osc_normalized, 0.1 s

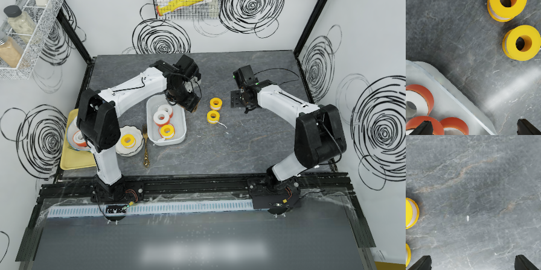R 343 -218 111, 51 -9 -86, -9 -100 5, 78. L 319 27 131, 21 -17 -96, -59 -81 2, 77. Camera -191 -21 841, 46 -2 -89, -4 -100 0

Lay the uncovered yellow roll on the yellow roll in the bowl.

[0.026, -0.078, 0.002, 0.003, -0.023, -0.031, -0.73, 0.020, -0.149, -0.030, 0.005, 0.003, -0.045, -0.72]
